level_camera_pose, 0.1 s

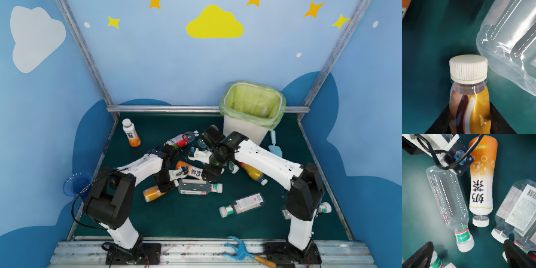R 39 718 392, -30 95 9, 32 1 95, 80. L -152 837 367, -1 100 -1, 48 0 -88, 36. Camera 862, 1 77 64, 100 -1 0
R510680348470595509532501595080 L462709342499600499548500412036

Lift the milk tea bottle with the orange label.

R510679348470595510532501595079 L462702341499600499548499412032
